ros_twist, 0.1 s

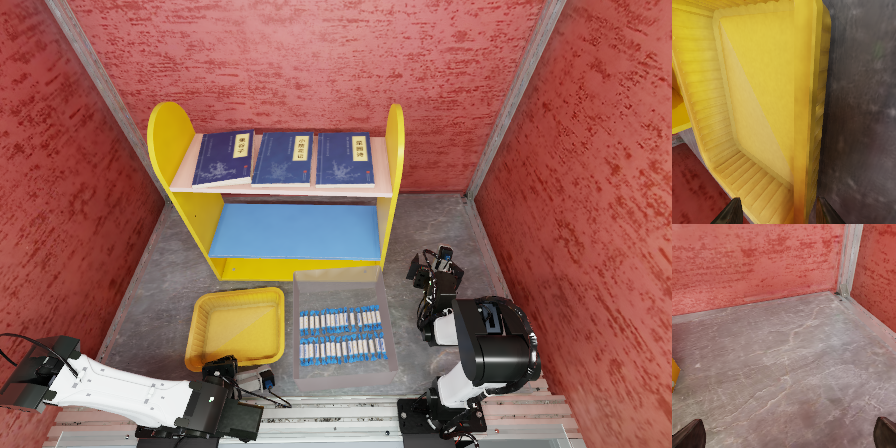R 372 -344 115, 95 -21 -23, -23 -97 -5, 93. L 100 195 88, 69 9 -71, -71 -6 -70, 41. Camera -118 -62 887, 63 0 -77, -1 -100 -1

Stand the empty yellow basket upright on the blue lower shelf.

right_twist: {linear: {x: 0.000, y: 0.000, z: 0.000}, angular: {x: 0.00, y: 0.00, z: 0.00}}
right_gripper: {position: 0.093}
left_twist: {linear: {x: 0.019, y: -0.008, z: -0.035}, angular: {x: -0.08, y: 0.00, z: -0.01}}
left_gripper: {position: 0.042}
